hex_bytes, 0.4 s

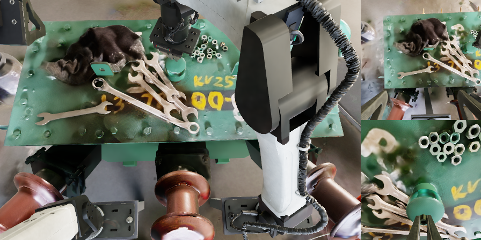R -3 481 344, -1 100 5, 93 2 -36, 10. L -241 246 220, 0 88 47, 100 0 0, 94. Camera 558, 2 94 33, 100 -2 0

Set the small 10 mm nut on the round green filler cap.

7FE7FC7FF81A8037FEF3A800800800800800800000
